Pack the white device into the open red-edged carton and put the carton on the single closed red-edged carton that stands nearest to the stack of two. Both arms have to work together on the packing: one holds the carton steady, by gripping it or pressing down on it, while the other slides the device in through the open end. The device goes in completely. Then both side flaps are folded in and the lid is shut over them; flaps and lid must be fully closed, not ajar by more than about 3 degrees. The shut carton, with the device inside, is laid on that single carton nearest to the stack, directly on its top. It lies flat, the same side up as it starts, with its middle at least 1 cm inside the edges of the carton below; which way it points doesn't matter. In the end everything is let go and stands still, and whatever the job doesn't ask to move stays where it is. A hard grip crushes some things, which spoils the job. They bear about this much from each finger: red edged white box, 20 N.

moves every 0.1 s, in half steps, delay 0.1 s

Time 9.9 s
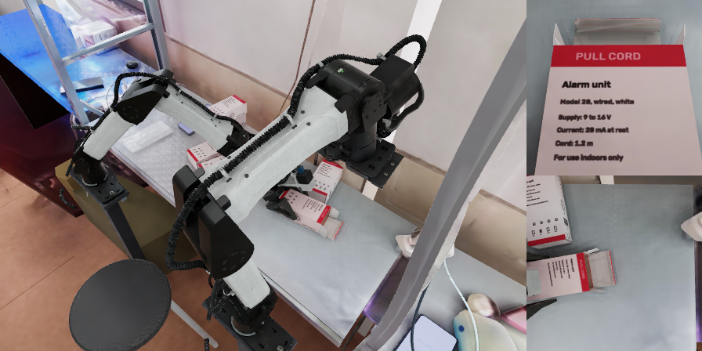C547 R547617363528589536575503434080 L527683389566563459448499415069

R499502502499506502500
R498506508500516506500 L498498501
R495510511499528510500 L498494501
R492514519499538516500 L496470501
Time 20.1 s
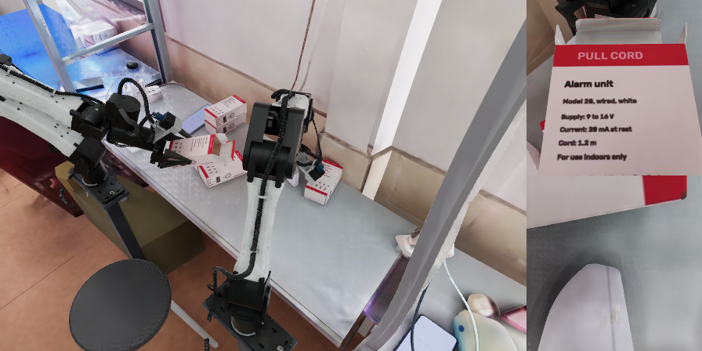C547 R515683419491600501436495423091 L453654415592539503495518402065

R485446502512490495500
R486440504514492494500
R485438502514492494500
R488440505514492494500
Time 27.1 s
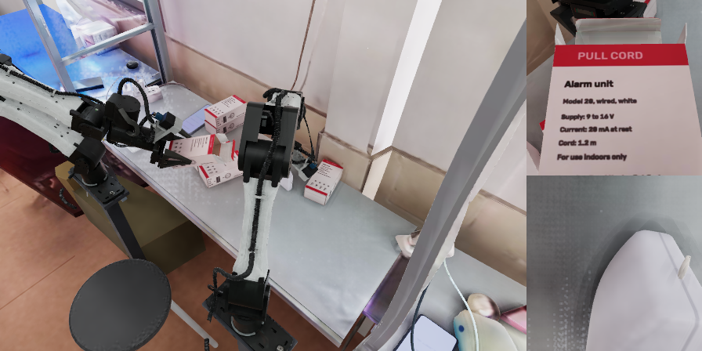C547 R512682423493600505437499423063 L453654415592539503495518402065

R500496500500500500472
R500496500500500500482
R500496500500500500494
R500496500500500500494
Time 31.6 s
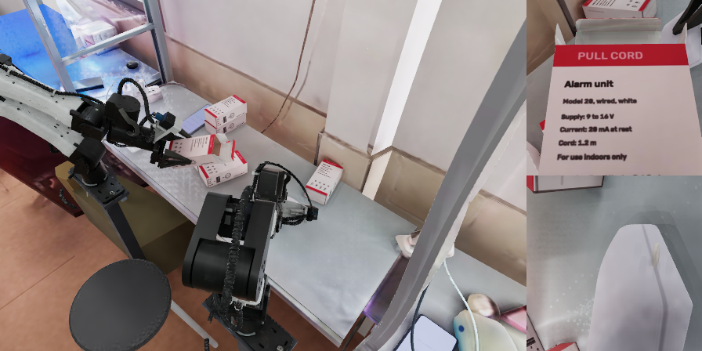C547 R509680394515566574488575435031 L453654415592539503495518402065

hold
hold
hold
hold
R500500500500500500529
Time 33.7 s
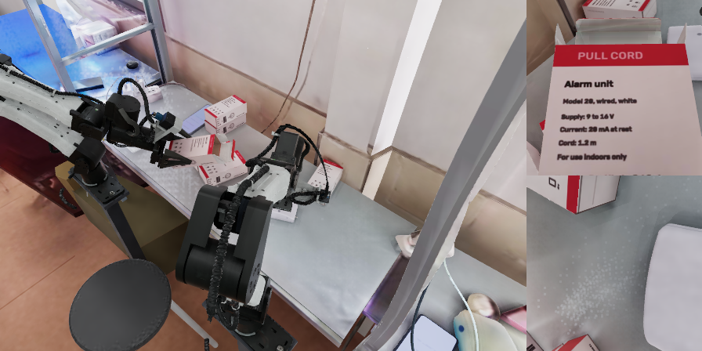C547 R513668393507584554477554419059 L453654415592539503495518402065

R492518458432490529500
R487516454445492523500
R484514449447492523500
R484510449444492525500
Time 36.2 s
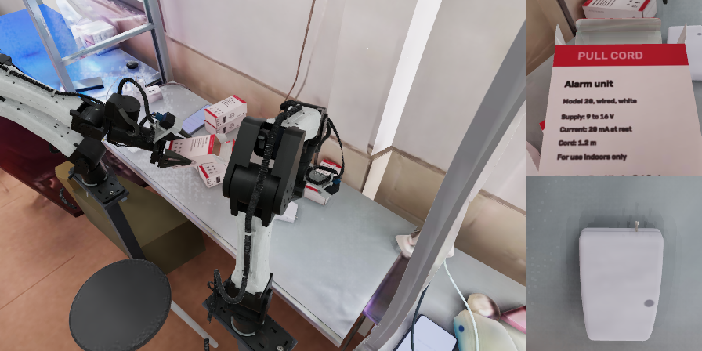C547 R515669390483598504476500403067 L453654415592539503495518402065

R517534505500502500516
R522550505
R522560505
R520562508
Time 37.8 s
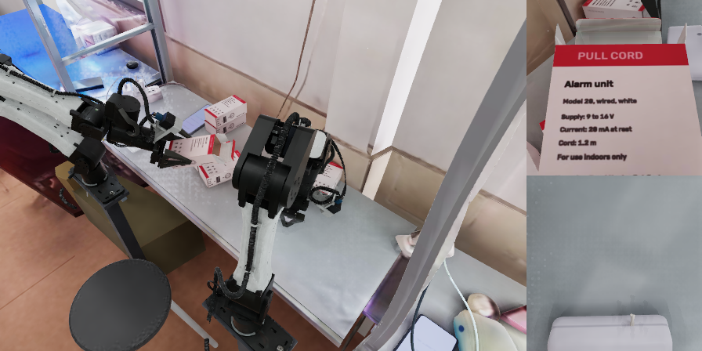C547 R518685388482598502474497403091 L453654415592539503495518402065

R505514510505500497500
R505514510
R506514508
R504514507
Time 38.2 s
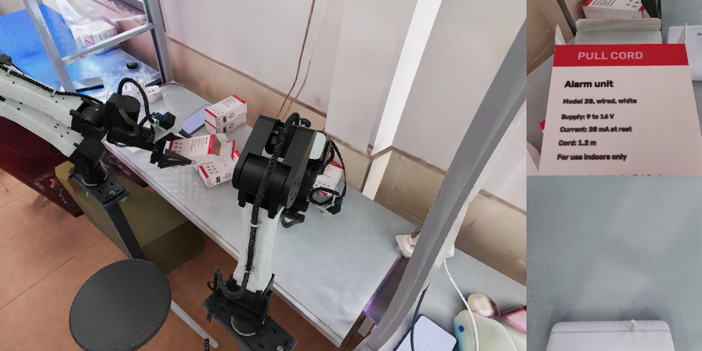C547 R518686388482598503474498403091 L453654415592539503495518402065

R505512506
R503506505
R503502505
hold
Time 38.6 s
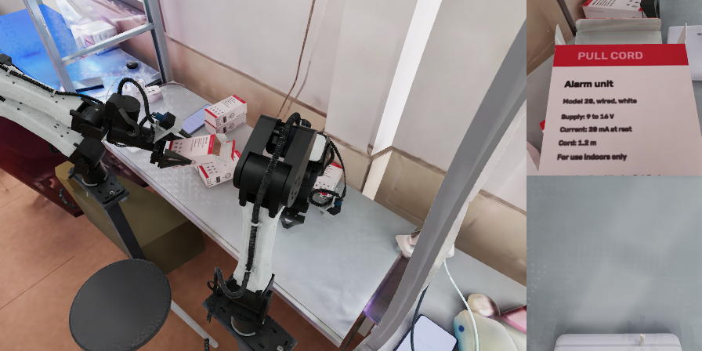C547 R519687389482598504474499403091 L453654415592539503495518402065

hold
hold
hold
R501500498500500500460
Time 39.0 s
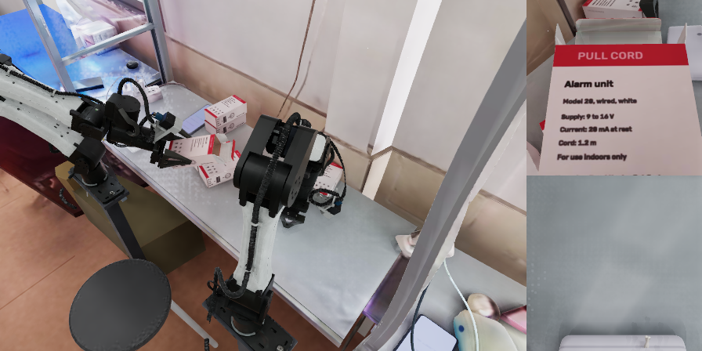C547 R519688389483598504474500403091 L453654415592539503495518402065

R501500498500500500460
R501500498500500500474
R501500498500500500492
R499500498500500500492
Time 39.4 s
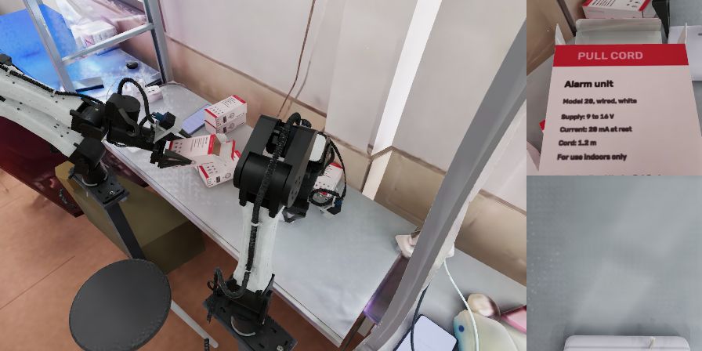C547 R519688389483598504474500403054 L453654415592539503495518402065

R499500498500500500492
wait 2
R499498498
R499496498
R499478498
R499460498
R497424503501498498490
R496386507501498496490
R489352528508494488490
R478340537512490483490
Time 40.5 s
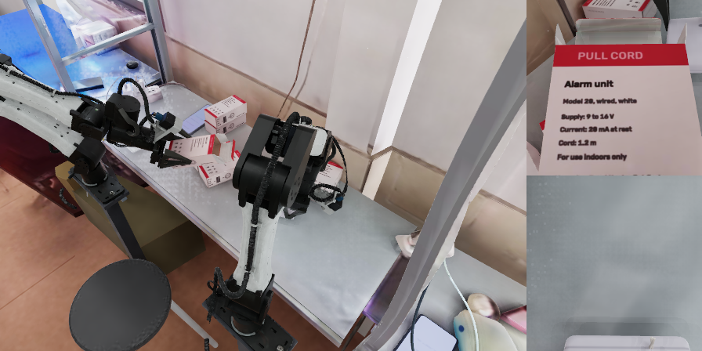C547 R519681390483598504474500403054 L453654415592539503495518402065

R462344541509486478490
R457354539506486475490
R460358540506488473490
R465360538507490471490
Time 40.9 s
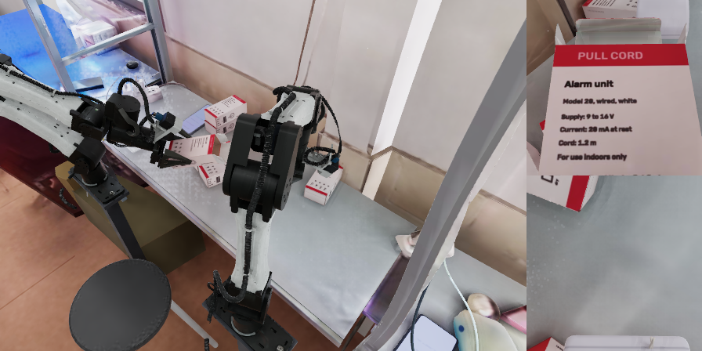C547 R515660401492599512485511402054 L453654415592539503495518402065

R467374534507492471490
R466396529502494471490
R464438516496498478490
R467466506495502484490
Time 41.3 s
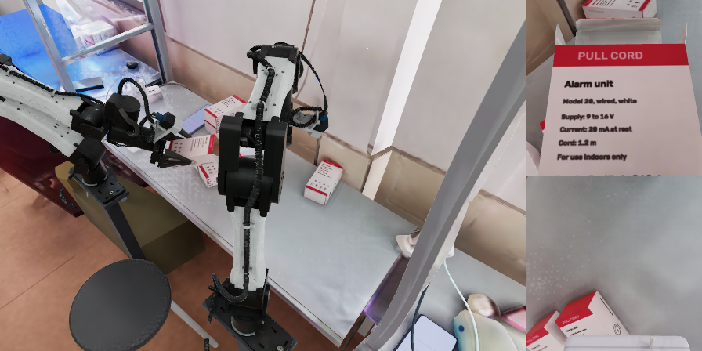C547 R508641410503598521495521402054 L453654415592539503495518402065

R478482495493504489490
R482486497497506491490
R483488501500506492490
R479490502502504492490
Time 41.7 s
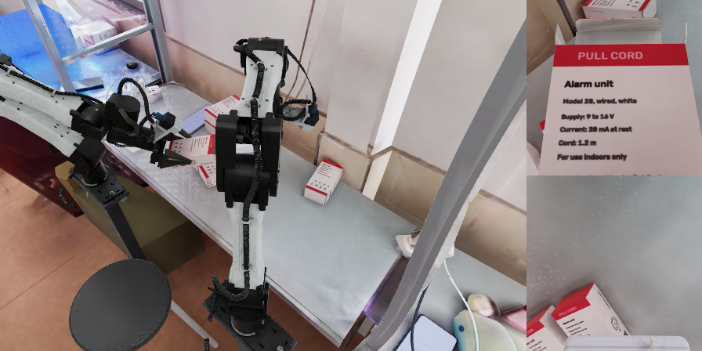C547 R504640410506598517496517402054 L453654415592539503495518402065

R479490502502504494490
R480494502502504494490
R483494501502506494490
R482496503502504494490
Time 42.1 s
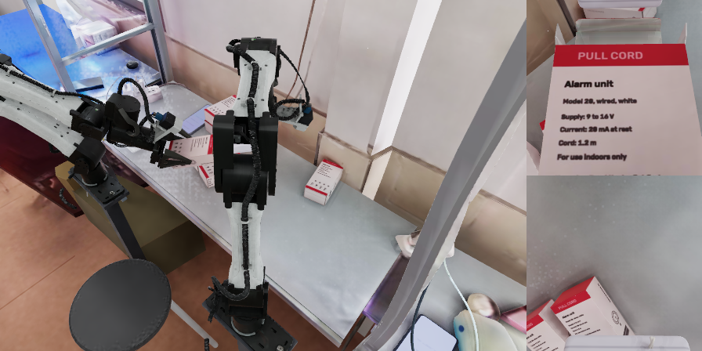C547 R501640410506598517496517402054 L453654415592539503495518402065

R484496504502504494490
R491494503502504494490
R495494503502504494490
R499494504502504494490
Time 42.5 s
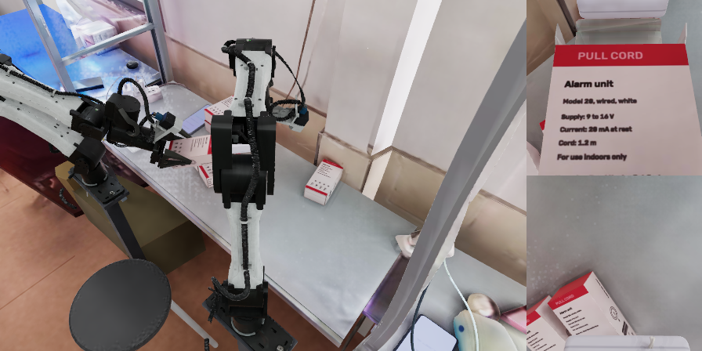C547 R499641410506598517496517402054 L453654415592539503495518402065

R499494504502504494490
R499494504502504494490
R499494504502504494490
R499494504502502494490
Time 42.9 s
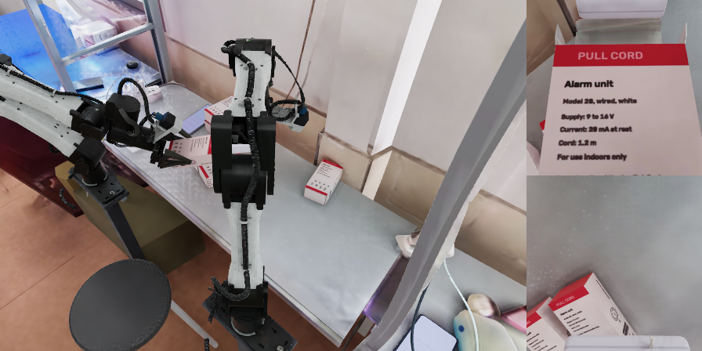C547 R499641410507598517495517402054 L453654415592539503495518402065

R499494504
R499494502
R501494502
R499492502
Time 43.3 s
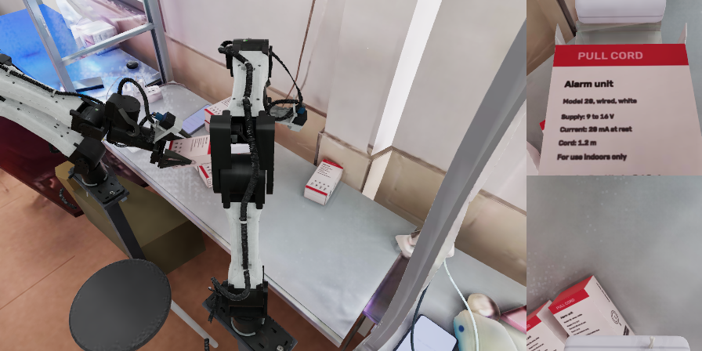C547 R499641410509598516495517402054 L453654415592539503495518402065

R499492502
R499494502
hold
hold
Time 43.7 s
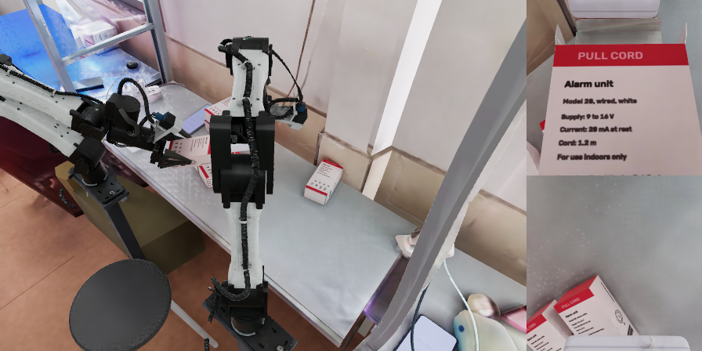C547 R499640411510598518495518402054 L453654415592539503495518402065

R499502496
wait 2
R494506498
R490512499
R481520500
R479528502
R476532503
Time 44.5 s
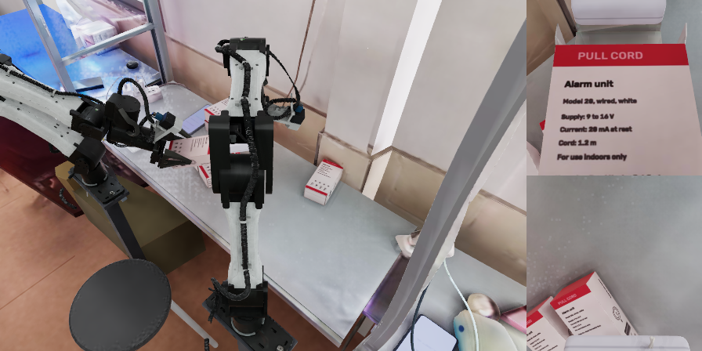C547 R497641410509598516496517401054 L453654415592539503495518402065

R478530510
R477524514508504500490
R476520518508504500490
R470516516508502500490
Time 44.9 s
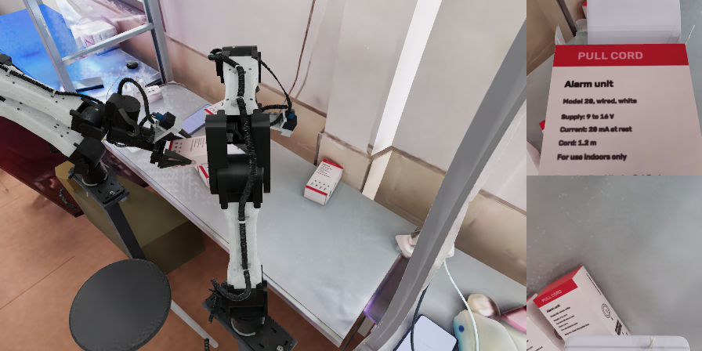C547 R493645410509599514496515401054 L453654415592539503495518402065

R464516514508502502490
R452522513505502504490
R446522513505502506490 L502496501
R450520512504500507490 L504492501
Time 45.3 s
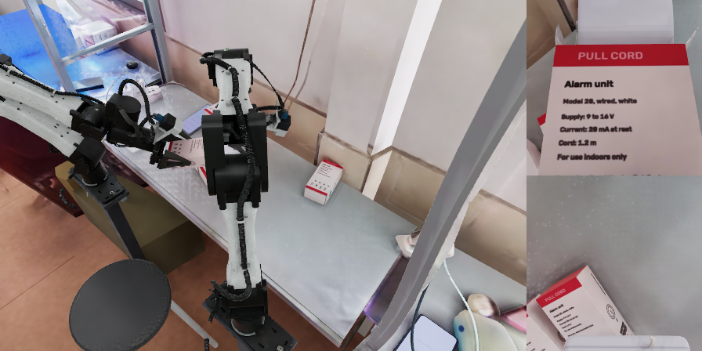C547 R489646411512598516496517401054 L452655415591541503495518402065

R463522512502502507490 L502494501
R472522510502504507490
R470522510502502507490
R472522510502502507490
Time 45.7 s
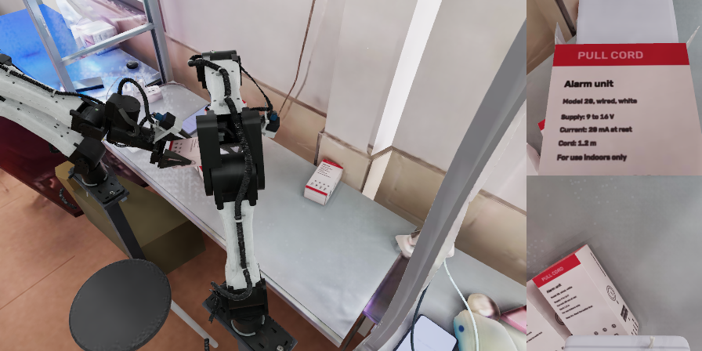C547 R484647411511598517497517402054 L453654415592539502495518402065

R478520510503502505490
R478520510503502505490
R478520510503502505490
R478520510
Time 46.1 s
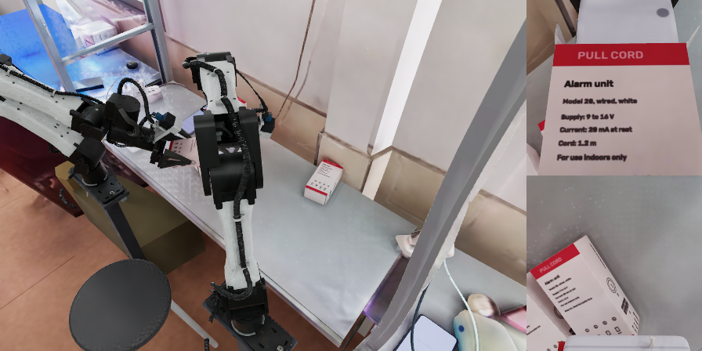C547 R481648412511598517496517402054 L453654415592539502495518402065

R481520509
R487518509
R491516508
R493516508
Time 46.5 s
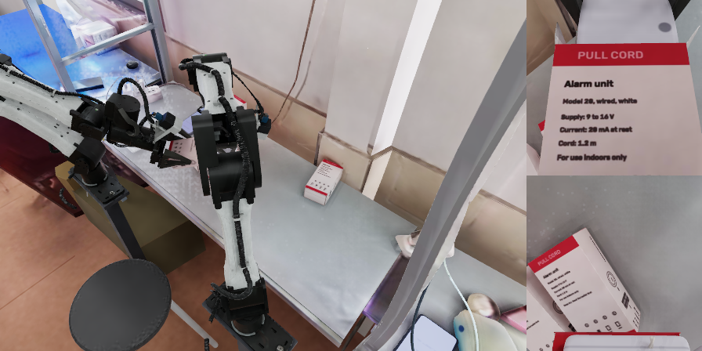C547 R479649412511598517496517402054 L453654415592539502495518402065

R493514508
R493514508
R494512506
R494508505
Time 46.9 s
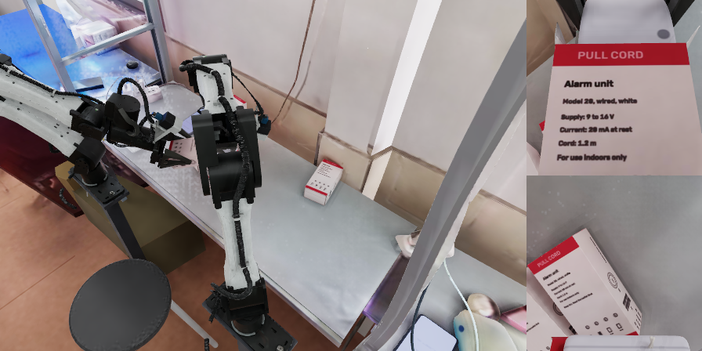C547 R479650412511598517496518402054 L453654415592539503495518402065

R497502503
hold
hold
hold
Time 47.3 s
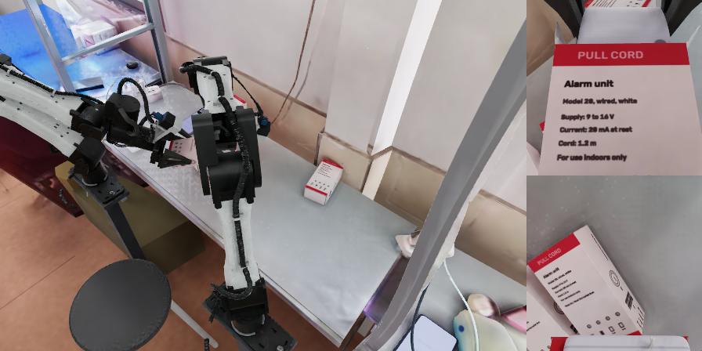C547 R478651413509598518495518402054 L453654415592539503495518402065

hold
R502498499500500500514
R502498499499500502510
R507496498500500506506
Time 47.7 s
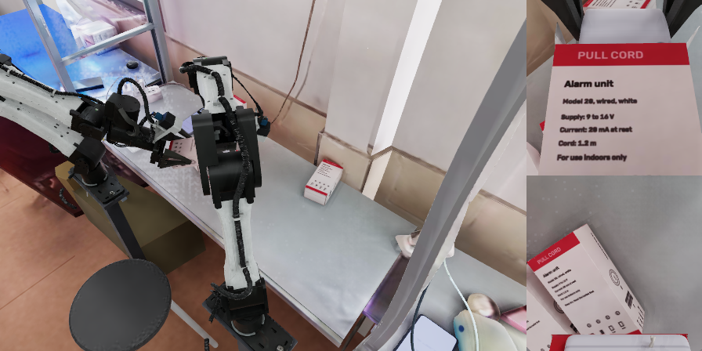C547 R478651413509598518495518402060 L453654415592539503495518402065

R513494498501498511500
R520488498502496521500
R530484497501494530500
R528476496504492528500
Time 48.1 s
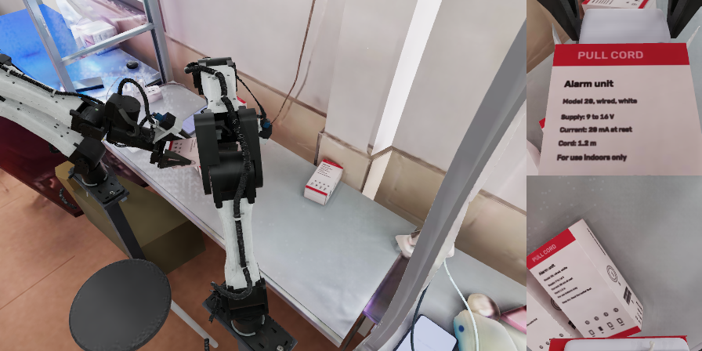C547 R479652413503599516493516402063 L453655415592540503495518402065

R518472495506488533500
R507470492509486538500
R504468493510486536500
R504468495512486543500
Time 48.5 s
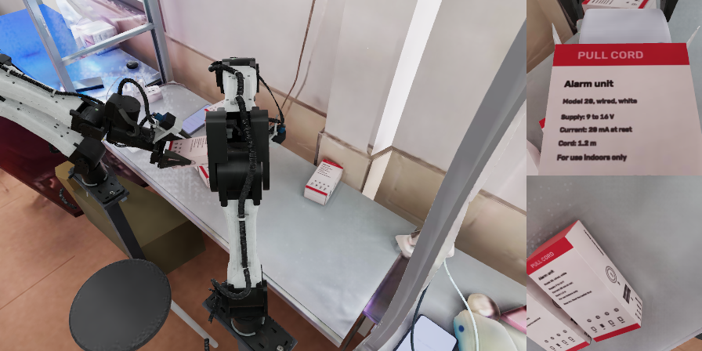C547 R484652413487598515491514401063 L453655415592540503495518402065

R499468498513484548500
R497470497513484552500
R494470498513484554500
R490476497511484547500
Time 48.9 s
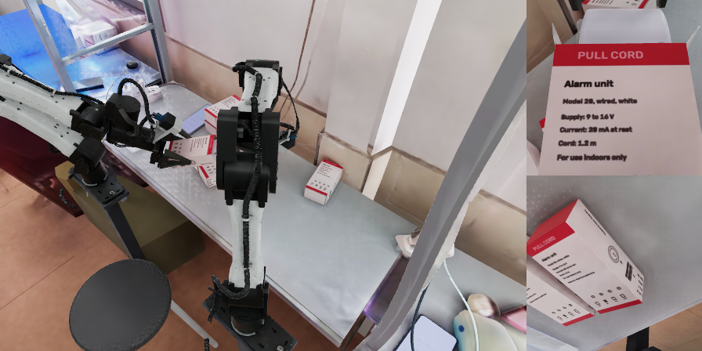C547 R486651413466593517491514401063 L453655415592540503495518402065

R487482496509484538500
R485490493504486526500
R486496491501490517500
R491500489498492512500
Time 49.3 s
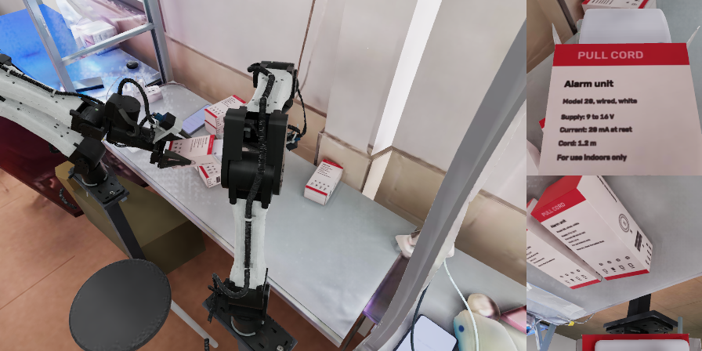C547 R486648414451585520493519402063 L453655415592540503495518402065

R495500488497496510500
R497502489496496507500
R497504489494498505500
R497504489495498503500
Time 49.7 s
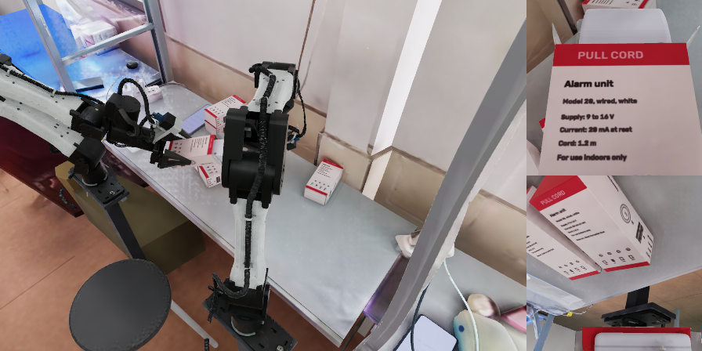C547 R485648414448583520494520402063 L453655415592540503495518402065

R499502491
R500502494
hold
hold
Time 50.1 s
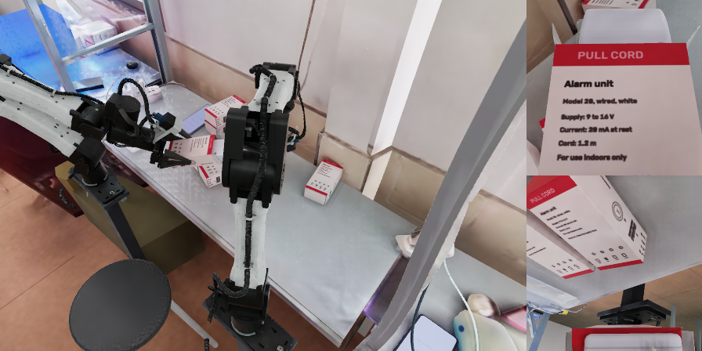C547 R485648413447583518495518402063 L453655415592540503495518402065

hold
hold
R501502502501498511460
R501502504502496521460
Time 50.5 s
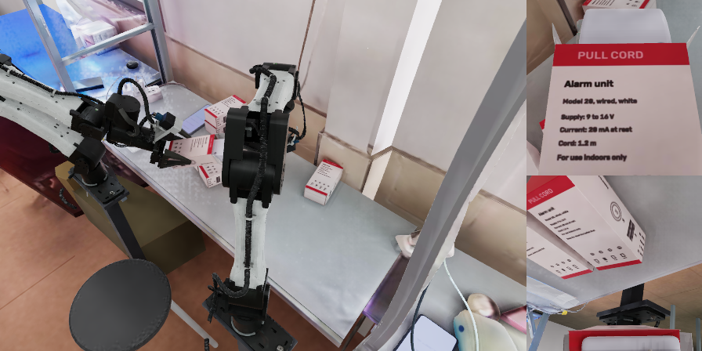C547 R485648413447583517495518402053 L453654415592539503495518402065

R499504504501496530463
R494502505502494534482
R487498502502492528492
R481496500504494522500
